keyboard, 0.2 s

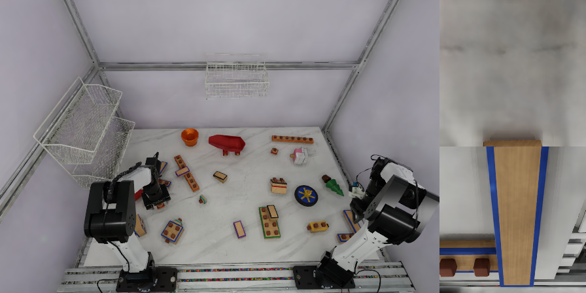R 549 798 308, 1 94 -35, 100 0 2, 56. L -257 865 406, -1 100 0, 89 0 46, 56. Camera 878, 0 76 65, 100 0 0

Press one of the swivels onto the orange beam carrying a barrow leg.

R> x1 L> x43
